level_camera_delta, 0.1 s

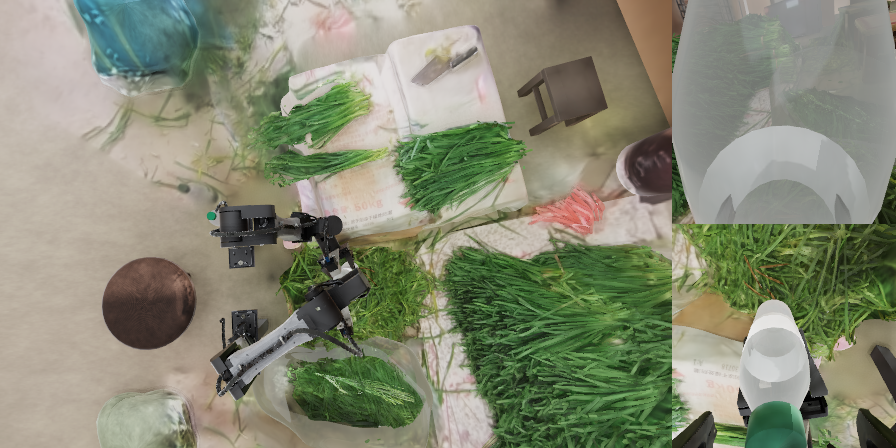R 17 951 -102, 15 98 9, -94 17 -31, 85. L 43 1065 -81, 46 18 -87, -88 21 -43, 61. Camera 1439, 1 100 8, 100 -1 0

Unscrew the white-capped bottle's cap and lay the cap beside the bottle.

R502493501502500496502 L500500500500500500460
